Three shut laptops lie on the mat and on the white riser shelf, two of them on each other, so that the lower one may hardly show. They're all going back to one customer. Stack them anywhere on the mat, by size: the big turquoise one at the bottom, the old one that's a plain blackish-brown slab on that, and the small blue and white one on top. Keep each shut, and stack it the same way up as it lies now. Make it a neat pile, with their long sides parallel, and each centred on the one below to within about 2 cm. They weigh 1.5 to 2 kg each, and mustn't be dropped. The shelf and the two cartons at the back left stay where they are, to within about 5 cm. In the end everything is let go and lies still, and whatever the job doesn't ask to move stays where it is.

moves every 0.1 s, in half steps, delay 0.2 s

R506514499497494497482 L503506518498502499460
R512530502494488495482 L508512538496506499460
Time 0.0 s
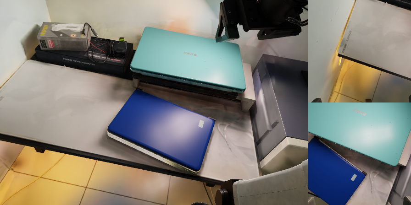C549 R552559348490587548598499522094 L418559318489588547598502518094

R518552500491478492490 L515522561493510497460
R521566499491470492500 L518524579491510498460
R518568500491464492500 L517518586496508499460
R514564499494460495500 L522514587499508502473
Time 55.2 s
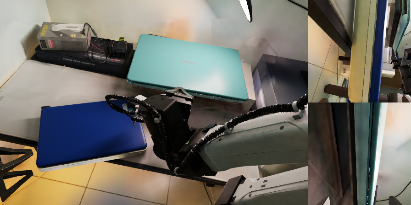C549 R529607348521528594506404527063 L444629305577529556525404516079

R505496509507504501500 L506500505
R506496518508502499500 L511500509
R506496533511500499500 L524498522500498500500
R505494545514494501500 L528500536503498505500
R494488555517488504500 L528496548507496511500
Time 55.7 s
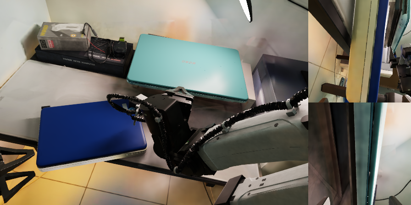C549 R532608350524526593503404526063 L449629305579528554520404521079

R488482560521484506500 L518496561511492512500
R480476556522482508477 L508494566512490510500
R477472554523482506477 L501492568515490510500
R477470544522484508488 L494486567518490510500
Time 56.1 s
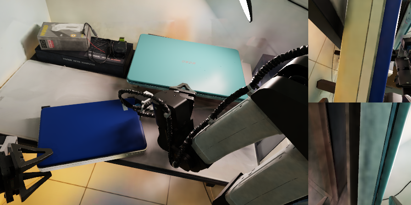C549 R534610358524522595501403523047 L457630307580531552520405525079

R478478536516486505500 L491482565520492511500
R479480529513486506500 L485478557523494513500
R479480526512488504500 L481476552524494515500
R480482522511490506500 L482476542524496515460
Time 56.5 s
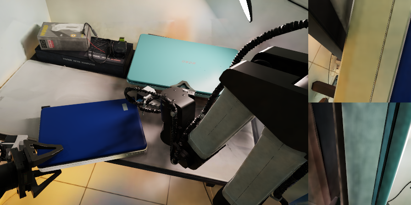C549 R534609361522518596501402519041 L459631310579530553518406528079

R480482518511492506500 L485476534524498515460
R480482515511492506460 L485472531527498511460
R483482515511492506460 L488464531528500510460
R483496512504492501473 L489458532532502508460
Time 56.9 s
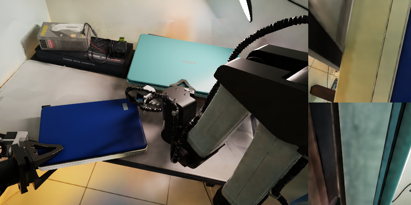C549 R534608362520515597503401515028 L459631312578530554518405527052

R484496510503492500473 L489454532533502507460
R484494510503492500473 L489450532536504506490
R484494510503492500490 L490450531536504506490
R484494510503492500490 L490450531535504508490
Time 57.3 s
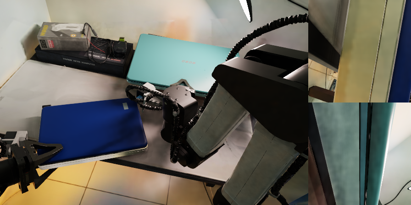C549 R534608363520515597503401515028 L459630312579527555516404525049

R484494510503492500490 L489454530535504508490
R484494510503492500490 L490456528532504508490
R484494510503492500490 L490458528531504510490
R484494510503492500490 L489462527530504511490
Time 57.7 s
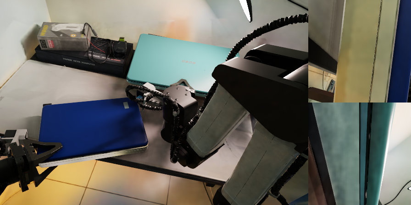C549 R534608363520515597503401515028 L459628313579525556514404522047

R484494510503492500490 L489462527530504511490
R485494509503492500490 L489462527530502511490
R487494507501494498490 L489462527530502511490
R485494506501494498490 L489462527530502511490
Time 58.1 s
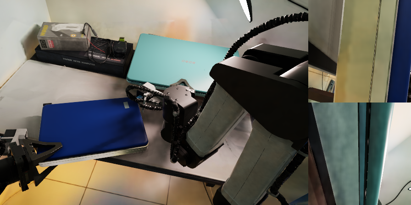C549 R533608363520514597503401514028 L459628313579524556514404522046

R485494506501494498490 L489462527530504511490
R489492504502496501490 L487454528535504513490
R492490504503498503490 L486446533541506516490
R495468506512500507490 L488424531555510514490
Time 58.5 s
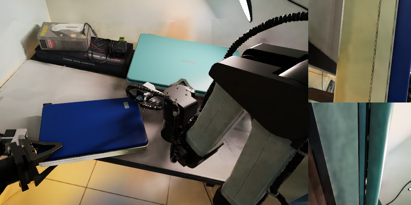C549 R533608363520514597504401514028 L459627313579524556514403521046

R497444507523502513490 L492408529565516515490
R499426507529506518490 L494392523577520513460
R502408507537508525490 L498380519584524514460
R497406503537510525490 L497388516580524516460
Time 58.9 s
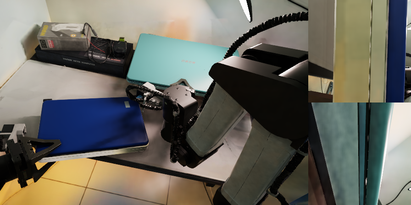C549 R533608363520514597504401514028 L459622313581519556516402510040

R491404498537512525490 L499382514584526517460
R486412491532514524490 L500384513580526513461
R481420485531518522490 L498386512576526511490
R478430477526518521490 L496380515575524509490
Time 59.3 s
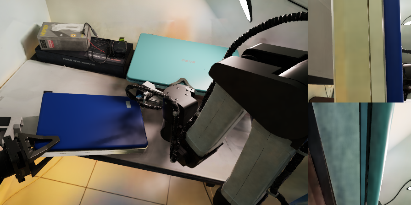C549 R533606363521513597504401512027 L459620314580520557521402504039

R477442474520518519490 L490374518575524509490
R479450472518520520490 L487366523573524508490
R481454472515520517490 L481362526572522507490
R487458474516518515490 L472360534572518510490
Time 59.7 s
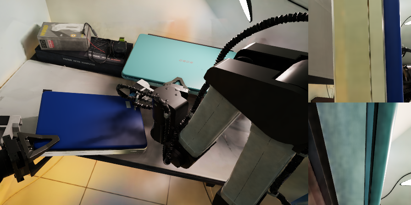C549 R528604360527510596504401510025 L459619314579521558523403505039

R495458481516516515490 L475362534575520512490
R500460484514514514490 L469362542577518516490
R502466488513512513490 L465364546577516519490
R504466488513512513490 L467366543580516519490
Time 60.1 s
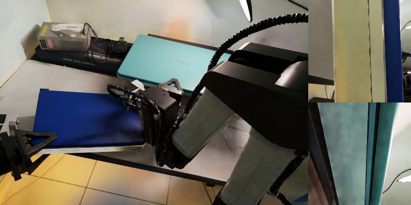C549 R526604359529510595504401509025 L457618315577523559522403509039

R506472489510510510490 L464366548582512523490
R506472489511510512490 L467366543582514523490
R508488491505508507490 L462366549583512529490
R510506490497506503490 L457366553583510531490
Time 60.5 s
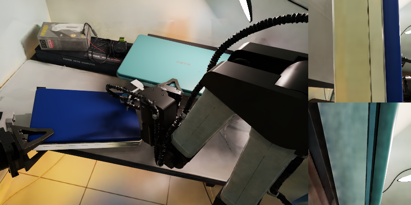C549 R526604359529510595504401509025 L454617318575524562521403511039

R510504490497506503490 L462366549581512530490
R510504490497506503490 L464368548583514531490
R510504490499506502490 L468368546584516533490
R515522491493504499490 L461366554582512536490
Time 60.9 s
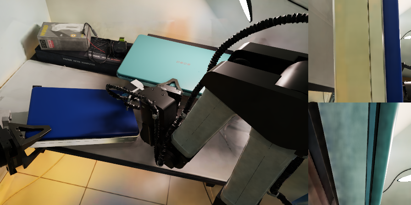C549 R526604359529510595504401510025 L453617319573524564520403513039

R515520491493504499490 L463366552582512536490
R513520490493504499490 L463368552583512537490
R512520489493504499490 L464368551583512537490
R512520489493504499490 L465368549585514538490
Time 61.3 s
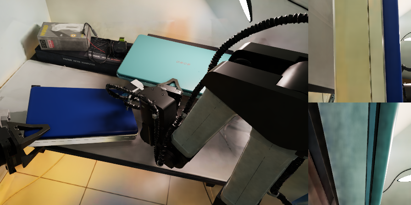C549 R526604359529510595504401510025 L452617319573524564520403514039

R512520489493504499490 L466368548583514537490
R514536489487502494490 L457368556584508540490
R514536489487502494531 L457368556584508540490
R513534490488502496531 L459368554584510540490
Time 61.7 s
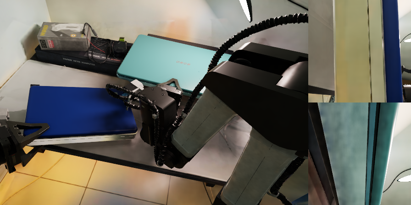C549 R526604359529511595504401510027 L451616320572524565520403514039

R513530490490502497526 L464370548582514538490
R513514490 L459368554579508539490
R513512490497506503500 L461368554579510539490
R515510491499506502500 L461368554581510540490
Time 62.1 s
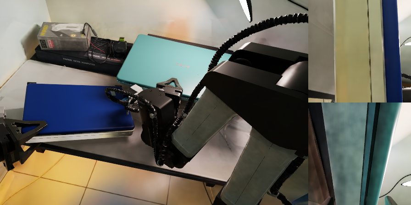C549 R526608359528515595500401515055 L450616321570525567521403514039

R515510491499506502500 L464370551581512540490
R515506491502506504500 L465370549581512540490
R515506491502506504500 L466370548581514540490
R515508491500506503500 L456368557580506544490
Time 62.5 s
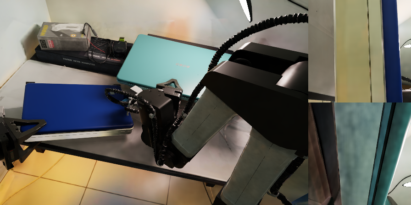C549 R526608358528516595499401517055 L449616322569525568520403515039

R515508491500506503500 L456368557580506544490
R515508491500506503500 L456368557580508544490
R515508491500506503500 L457368556580508544490
R515508491500506503500 L459370554580508544490
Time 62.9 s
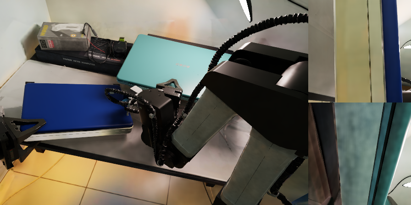C549 R526608358528516595500401517055 L449616322569525568520403516039

R515508491 L459370554580508544490
R511508493 L459370554580508544490
R508504496 L459370554580508544490
R507502498 L459370554580510544490
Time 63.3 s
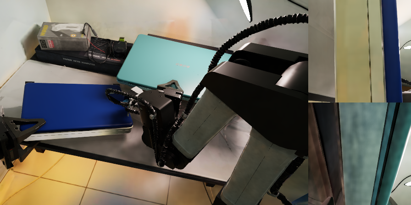C549 R527609358528516595501401517055 L449616322569525568520403516039

R507502498 L459370554580510544490
R507502498 L459370554580510544490
R507502498 L460370552580510544490
R507502498 L463370552581510543490
R507500498 L463370552581510543490
R500500500500500500500 L500500500500500500490
L500500500
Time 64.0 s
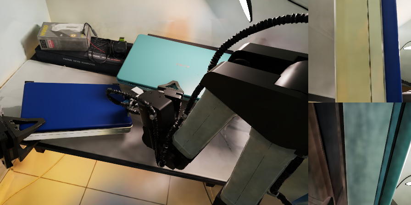C549 R527610358528517595501401517055 L448616323568525569520403516039

hold
L497494503
L497492503
L497492503
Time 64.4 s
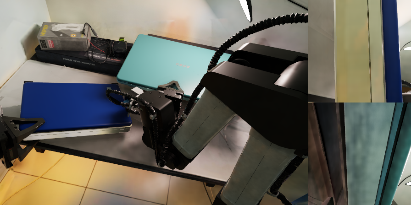C549 R527610358528517595501401517055 L449616323568525569520403516039

L496492505
L496492505
R502498501 L498488506507500503490
R505498504500498500500 L497484507510502503490
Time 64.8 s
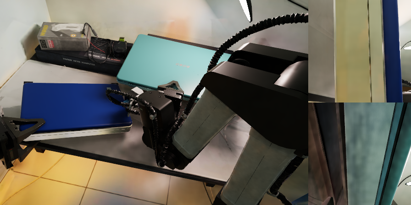C549 R527610358528517595501401517055 L449616322568525568520403516039

R508494506502494501500 L499470507519506505490
R511492509502492504500 L502456507527510504490
R508484512503490505500 L505444507535516505490
R505476517506488505500 L508430506545520505490
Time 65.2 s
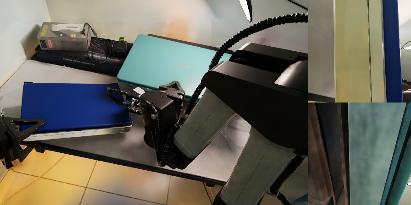C549 R529611358528518594501402519055 L449616322568525568520403516039

R503470515508486506500 L509426505546522507490
R503468515508486506500 L509420505549524506490
R498468512509486505500 L509420505549524506490
R492468509511488506500 L509420505549524506490
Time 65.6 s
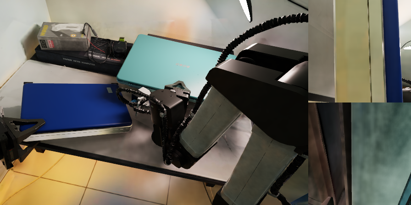C549 R532611360525520595502402520055 L449616322569525568519403516039

R489470507509490505500 L509420505549524506490
R491470505509494505500 L509420505549524506490
R492470504510496503460 L509420505549524506490
R495472503510496503460 L509420505549524506490
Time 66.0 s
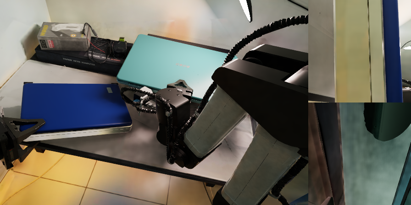C549 R532611361522520596503402519055 L449616322569525568519403516039

R494482501507496501463 L509422505549524506490
R496498499503496497472 L509422505548524508490
R496500499503496497472 L509422505549524509490
R496498499503496497472 L509422505549524509490
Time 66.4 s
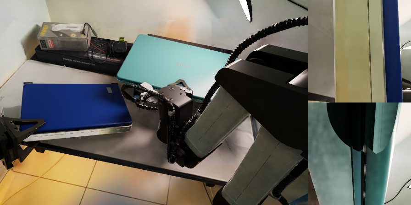C549 R532607361522515596505401515029 L449616322569525568518403516039

R496498499 L509422505549524509490
R496498499 L509422505549524509490
R496498499 L509422505549524509490
R496498499 L509424505548524508490
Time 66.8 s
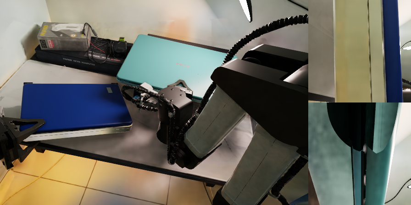C549 R532608361521515597505401514029 L449616322569525568519403516039

R496498499 L509424505548524508490
R496498499 L509426505546524507490
R496498499 L509426505546524507490
R496498499 L509426505546524507490
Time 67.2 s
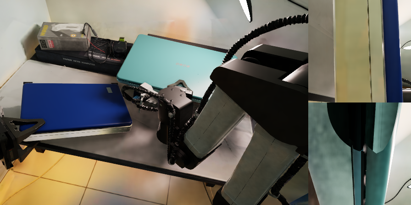C549 R532608361521515597505401514029 L449616322569525568519403516039

R496498499 L509424505545524505490
R496498499 L509426505545524505490
R494498501 L509426505545524505490
R496500502 L511426506545524505490
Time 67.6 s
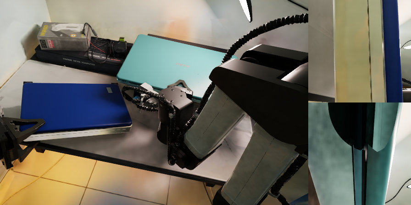C549 R532607361521514597505401514029 L449616322569525568520403515039

R497500500 L509428505543522504490
L509432505540520504490
R494500501 L508438506537518505490
R496500502 L505444507533516504490
L505450507530514504490
L504456508527512504490
R496500502 L502458507526510503490
R494500501 L502460507525510505490
R494500501 L502460507525510505490
L502460507525510505490
L502460507525510505490
L502460507525510505490
L502460507525510505490
L502460507525510505490
L502460507525510505490
L502462507523510503490
L503462505523510503490
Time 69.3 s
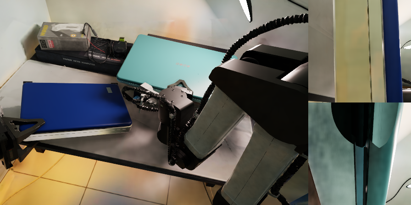C549 R532607361521514597505401513028 L449616322568525569521403515039

L503462505524510502490
R502492501500500500490 L501476506516506503490
R505484504502502501490 L501492506506500502490
R505456507506504508490 L500484510511500506490
R507430511511508514490 L500478513514502509490
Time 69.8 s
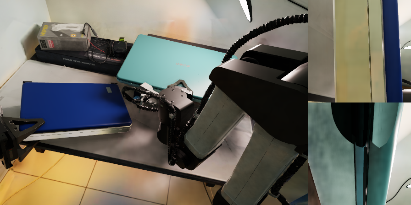C549 R532607361521514597505401513028 L449616322568525569520403515039

R507410513515510520490 L500470516518502512490
R509400518517512524475 L499464520521502515490
R506400515517512524475 L495448525530504517490
R503396513518510522475 L494432529539508519490
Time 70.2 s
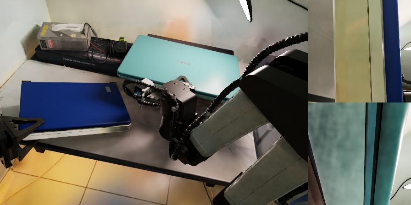C549 R532603362520517596505401516026 L448615323567526570522404516039

R499398502518510522490 L482432535539502519490
R499398492518510522490 L470428543539498519490
R498398480518512522490 L458428548539494522490
R493400474515512523490 L450426555539490524490
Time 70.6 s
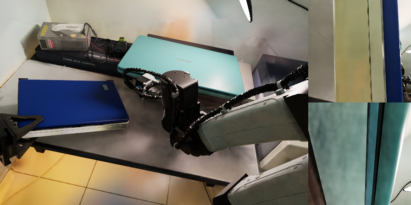C549 R532599361519523595506403522025 L447615324564528572523404516039

R493404471515514523490 L440426557541486526490
R496406471515514523490 L436428559541482526490
R497410469518514522490 L434428559543480527490
R497410469516514521490 L432430561543480527490
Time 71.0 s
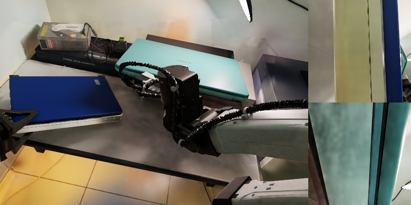C549 R531596356518528594508404527025 L442614328557529577524405519039

R500410469516516521490 L438432558540482527490
R500408469516518521490 L443434554540484527490
R504410467518518520490 L452432549540490527490
R505412465519518518490 L461432545540494527490
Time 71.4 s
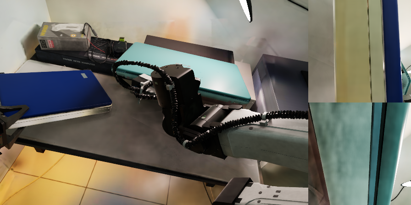C549 R529594351517533593509406532025 L436614330550530582522405521039

R508412465519518518490 L463432542538496529490
R508412465520518516490 L466434542538496529490
R509410466521520515490 L466434542538496529490
R512412466523520513490 L467436540538496529490
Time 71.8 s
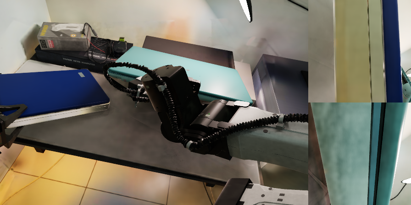C549 R528592344517537591510407536025 L436614331549529582521405522039

R514410467521520512490 L467436540538496529490
R515412469522518510490 L467436540538496529490
R519414477524518509490 L467438540538496529490
R521416481528518507490 L467438540538498529490
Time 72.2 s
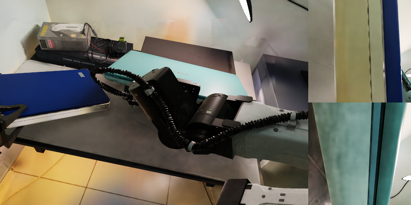C549 R526590339516541590511409539025 L436614331549529582520405522039

R521416484529518506490 L468438539538498529490
R520416485527516504490 L468438539538498529490
R519416487527516504490 L468438539538498529490
R519418490529516503490 L468438539538498529490
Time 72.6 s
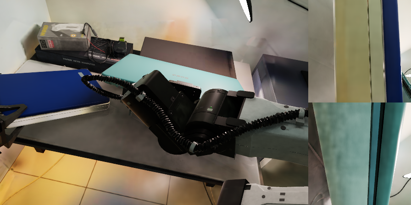C549 R526589336516542589511409541025 L436614331549529582520405522039

R519418490530514501490 L468438539538498529490
R518420497533516501490 L468438539538498529490
R519420502533516501490 L471438536537498527490
R518422507533516501490 L473438533537498527490
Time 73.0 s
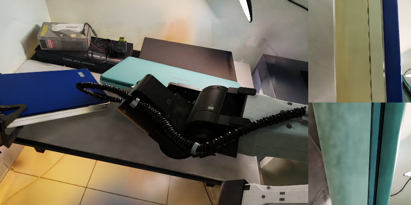C549 R526588333516544589511410542025 L435614332549529582520405522039

R518422510533514501490 L477440528537498527490
R518420510533514501490 L483442525535500526490
R518420510533514501490 L484446523534500525490
R519422508533514501490 L485446521531500525490
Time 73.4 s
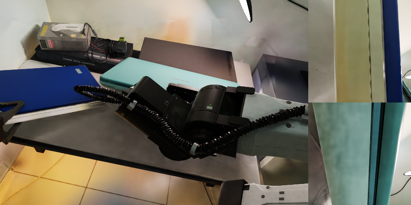C549 R526588333516544588512410542025 L434613333548528583522404520039

R518422510533514501490 L485446521531500525490
R518418510534516502490 L485446521534500525490
R517416511535516505490 L485446521534500525490
R516418513536516506490 L485446521535500526490
R514420514538516508490 L488446521535500526490
R514422514538518508490 L488446521535500526490
R515422517538518508490 L489446520535500526490
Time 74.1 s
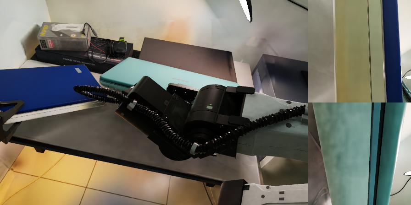C549 R526588333516544588512410543025 L434613333548528583522404519039

R516422515538518508490 L490448518534500525490
R516422515538518508490 L490450518532502524490
R516422515538518508490 L492452516531502522490
R516422515538518508490 L492454516531502522490
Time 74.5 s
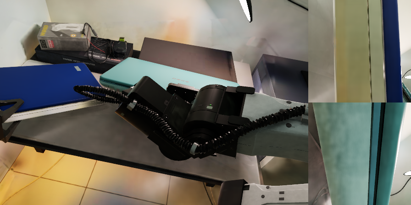C549 R526588333516544588512410543025 L433612333547527584523404518039

R516422515538518508490 L492454516531502522490
R516424515537518505490 L492454516531502522490
R517424517537518505490 L492452516531502522490
R519426515537518505490 L492452516531502522490
R519426515537518505490 L490452515531502522490
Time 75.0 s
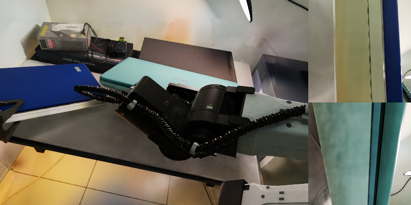C549 R526588333516544588512410543025 L433612333547527584522404518039

R519426515539518503490 L493452515531502522490
R519426515539518503490 L493454515529502521490
R519426515539518503490 L493454515529502521490
R520426516539518503490 L491454514529502521490
R521426515537518502490 L491454514529502521490
R521426515537518502490 L493456515529502521490
R521426515538518500490 L493456515529502521490
R521426515538518500490 L491456514528502520490
R521426515538520500490 L493456512528502520490
R523426516538520500490 L494456513528502520490
R523428516538520500490 L494458513526502521490
R524428515540518499490 L493458512526502521490
R524428515540518499490 L493458512526502519490
R524428515540520499490 L493458512526502519490
R526428516540520499490 L494458513525502520490
R526428516539520496490 L494458513525502520490
R527428514539520496490 L493458512526502519490
R527428514539520496490 L493458512526502519490
R527428514539520496490 L493458512525502520490
R527428514539520496490 L493458512525502520490
R529428516539520496490 L493458512526502519490
R529430516541520494490 L493458512528502520490
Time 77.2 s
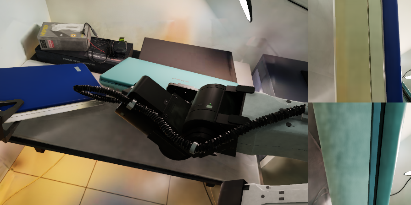C549 R526588333516544588512410543025 L433612333547527584522404519039

R529432516541520494490 L493458512526502521490
R529432516541520494490 L493458512528502520490
R529432516541520494490 L493458512528502520490
R529432516541520494490 L493458512526502521490
R529432516541520494490 L493458512526502521490
R529432516541520494490 L493458512528502520490
R529432516539520493490 L493458512528502520490
R529432516539520493490 L494458513526502521490
R529432516539520493490 L494458513526502521490
R529428516540520492490 L494458513528502520490
R531424515540520492490 L496458512528502520490
R533418514542520490490 L497458510528504520490
R533412514541520487490 L498458509528504520490
